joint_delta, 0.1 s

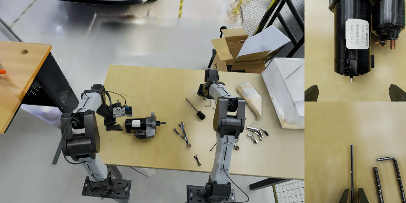R joints 0 136 102 -27 8 15, 562 -253 17, 48 -14 -87, -29 -96 -1, 14. L joints 12 100 65 -58 29 97, 302 211 80, 6 -48 -88, -99 -10 -1, 92. Camera -109 30 918, 54 3 -84, 8 -100 1

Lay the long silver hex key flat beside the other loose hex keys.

R500502504496505499499 L500500500500500500501
